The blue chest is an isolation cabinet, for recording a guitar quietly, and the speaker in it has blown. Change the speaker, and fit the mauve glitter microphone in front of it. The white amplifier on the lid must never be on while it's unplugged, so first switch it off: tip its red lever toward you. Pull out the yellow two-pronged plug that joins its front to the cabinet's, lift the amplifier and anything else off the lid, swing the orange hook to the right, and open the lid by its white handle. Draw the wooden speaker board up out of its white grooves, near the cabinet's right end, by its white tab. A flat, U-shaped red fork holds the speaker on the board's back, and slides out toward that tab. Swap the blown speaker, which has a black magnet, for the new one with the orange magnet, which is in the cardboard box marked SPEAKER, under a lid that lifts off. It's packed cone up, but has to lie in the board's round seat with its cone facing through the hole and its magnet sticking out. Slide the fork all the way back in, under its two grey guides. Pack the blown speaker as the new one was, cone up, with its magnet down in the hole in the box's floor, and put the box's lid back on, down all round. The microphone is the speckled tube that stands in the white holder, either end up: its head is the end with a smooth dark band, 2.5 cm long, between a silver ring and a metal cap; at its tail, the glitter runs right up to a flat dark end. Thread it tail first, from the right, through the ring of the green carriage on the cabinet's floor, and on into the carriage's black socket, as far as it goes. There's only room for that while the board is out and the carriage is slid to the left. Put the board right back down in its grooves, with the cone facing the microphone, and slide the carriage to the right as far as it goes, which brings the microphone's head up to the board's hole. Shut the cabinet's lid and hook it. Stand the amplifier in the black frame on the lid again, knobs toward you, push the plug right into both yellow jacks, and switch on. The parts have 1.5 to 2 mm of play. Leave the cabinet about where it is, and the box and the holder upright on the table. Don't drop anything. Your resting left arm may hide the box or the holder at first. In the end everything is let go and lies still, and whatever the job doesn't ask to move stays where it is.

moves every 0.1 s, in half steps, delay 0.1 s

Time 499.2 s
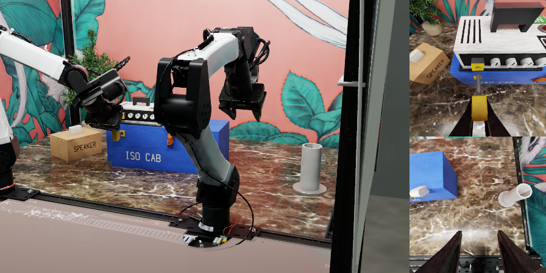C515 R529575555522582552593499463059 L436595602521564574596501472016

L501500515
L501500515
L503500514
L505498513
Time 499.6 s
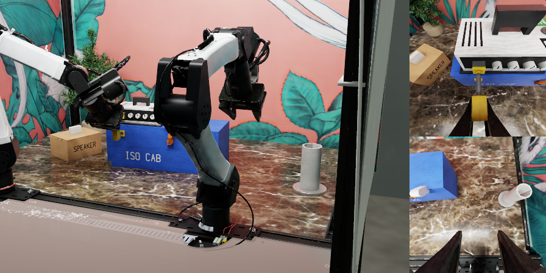C515 R529575555522582552593499463059 L436595603521564574596501472016

L504498511
L504496509
L503496507
L502496506
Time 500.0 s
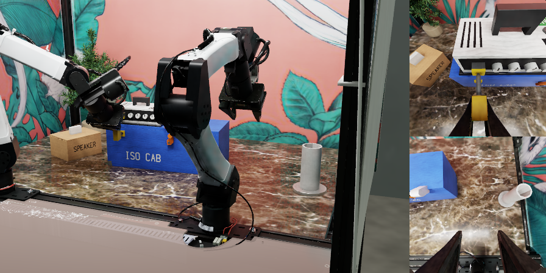C515 R529575555522582552593499463059 L437595604521564574596502472016

L502496506
L502496506
L502496506
L501496504
L501494504
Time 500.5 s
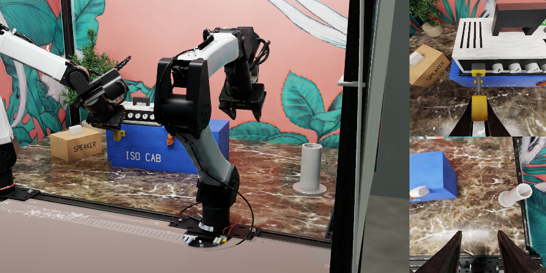C515 R529575555522582552593499463059 L437595604521564574596502472016

L501494502
L501494502
L501494502
L501496502
L501494502
L501496502
L501496502
L501496502
L501496502
hold
L501496502
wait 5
L501496508
L504496516
L504496516
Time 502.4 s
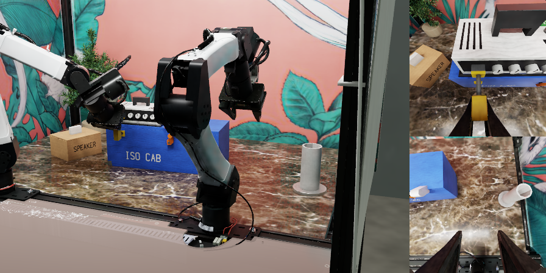C515 R529575555522582552593499463059 L437595605521564574596502471016

L504498518
L505498519
L505498519
L505496519
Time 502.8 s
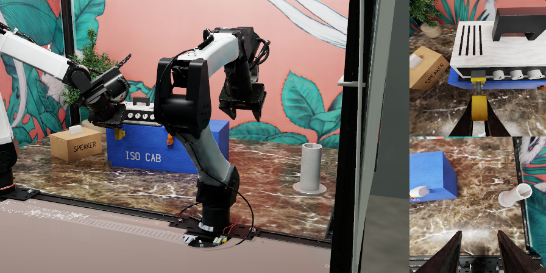C515 R529575555522582552593499463059 L438595607521564574596502472016

L505498519
L505498519
L503498514
L504498509
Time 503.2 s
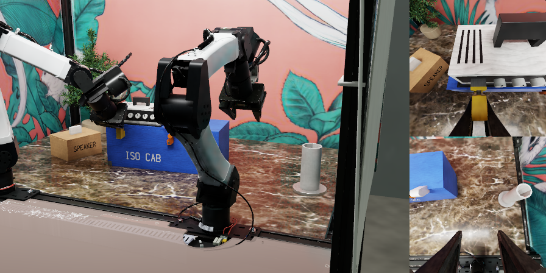C515 R529575555522582552593499463059 L438595609521565574596502471016

L503498507
L503498507
L503498507
L503498507
L503498507
L503498507
L503498507503498497526
L503498507503498497526
L501498504501498497521
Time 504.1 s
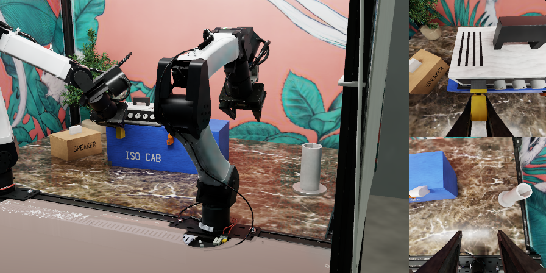C515 R529575555522582552593499463059 L438594611520563575596502473030

L501510487497504503500
L498516484494506507500
L496516484494506507500
L495516487494504507500
L495516487494504507500
